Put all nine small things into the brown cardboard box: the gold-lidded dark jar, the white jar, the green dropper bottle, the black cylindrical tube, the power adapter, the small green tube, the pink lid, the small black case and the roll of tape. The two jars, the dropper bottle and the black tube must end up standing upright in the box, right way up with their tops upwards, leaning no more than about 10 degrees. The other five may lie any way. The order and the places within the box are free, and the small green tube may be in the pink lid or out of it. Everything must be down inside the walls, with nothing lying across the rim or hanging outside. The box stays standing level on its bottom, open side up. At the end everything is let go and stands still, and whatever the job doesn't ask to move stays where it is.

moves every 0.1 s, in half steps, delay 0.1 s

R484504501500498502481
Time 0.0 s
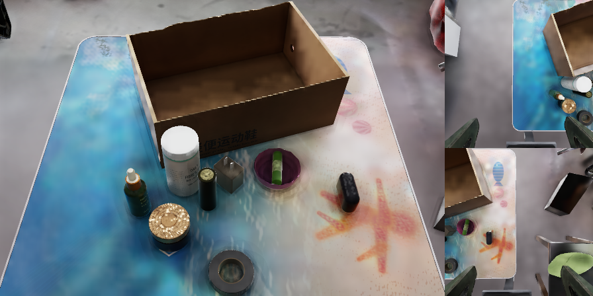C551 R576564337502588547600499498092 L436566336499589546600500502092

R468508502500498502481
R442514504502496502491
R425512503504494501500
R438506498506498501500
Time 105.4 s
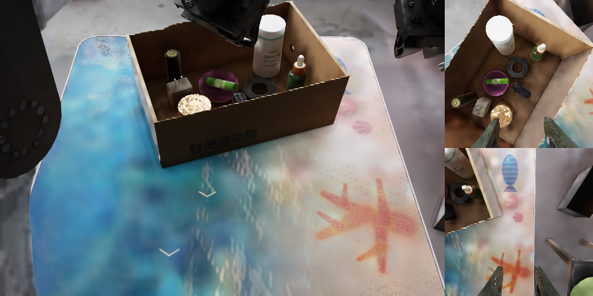C551 R561589360501593536600500499035 L505596374530588536577500436049

L482518502495496505500
L483516506497496505500
L485516505496496503500
L485516505496496503500
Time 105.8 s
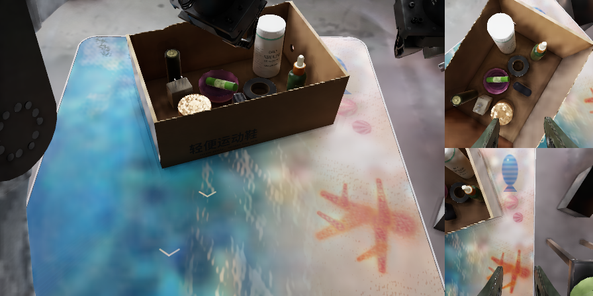C551 R561589360501593536600500499035 L504596373530588536577500436049

L487516505496496503500
L493514504
L496512501
L498510500
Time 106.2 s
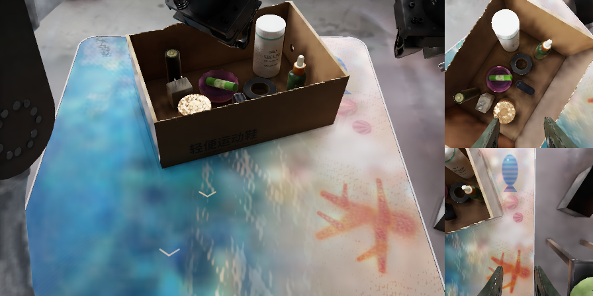C551 R561589360501593536600500499035 L503597374529589536578500438049

L500508500
L500506502
L500506502
L500506502
L500506502
L500506502
L500506502
L502504500
L502506500
L500506500
L502504500
L502504500
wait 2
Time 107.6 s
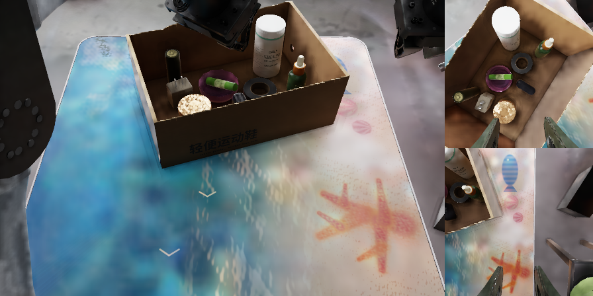C551 R561589360501593536600500499035 L503598374528589536578500438049

hold
hold
hold
hold
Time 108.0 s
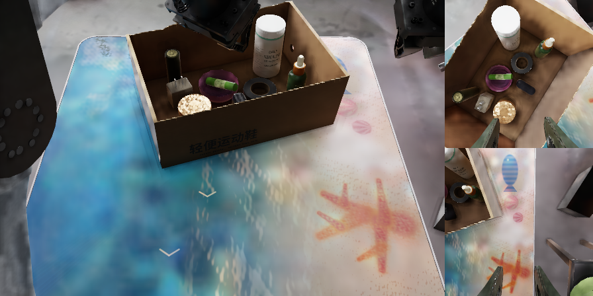C551 R561589360501593536600500499035 L503598374528589536578500438049

hold
hold
hold
hold
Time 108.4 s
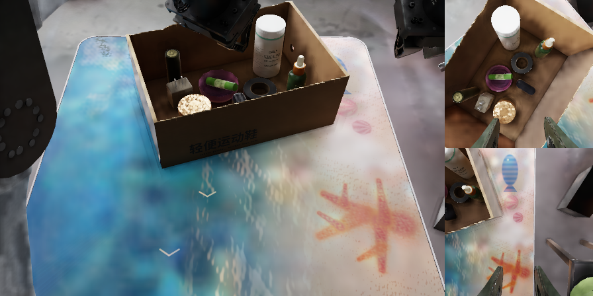C551 R561589360501593536600500499035 L503598374528589536578500438049

hold
hold
hold
hold
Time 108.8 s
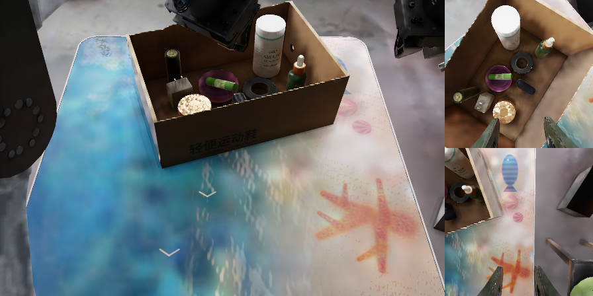C551 R561589360501593536600500499035 L503598374528589536578500438049

done
